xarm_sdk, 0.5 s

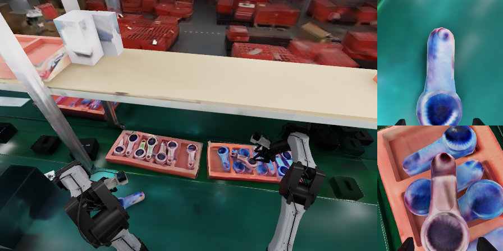R 473 -246 123, 15 58 -80, 94 -33 -6, 56. L 198 379 106, 22 -41 -89, -84 -54 5, 57. Camera -96 68 871, 70 4 -71, 9 -99 3
right.set_servo_cartesian([473.5, -246.0, 123.4, -175.6, -36.4, 68.2])
right.set_gripper_position(507)
left.set_servo_cartesian([197.8, 379.0, 105.9, 177.1, -27.5, -55.8])
left.set_gripper_position(512)

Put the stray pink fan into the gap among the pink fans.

right.set_servo_cartesian([482.1, -216.6, 83.7, -175.4, -36.2, 67.9])
right.set_gripper_position(502)
left.set_gripper_position(505)
